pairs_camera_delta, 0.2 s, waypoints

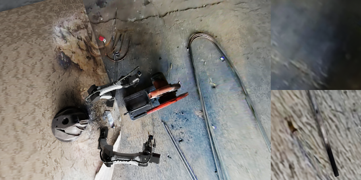R 134 467 972, 32 -8 95, 94 19 -30, 31. L 3 -94 1099, 34 -17 92, 73 67 -15, 19. Camera 1194, 0 -20 -98

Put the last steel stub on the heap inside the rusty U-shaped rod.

R: position x=+0 y=+0 z=+0 rotation rx=-0.2 ry=+0.0 rz=-0.3 grip=+1 | L: position x=-47 y=-55 z=+17 rotation rx=-2.1 ry=-4.0 rz=-10.3 grip=-18
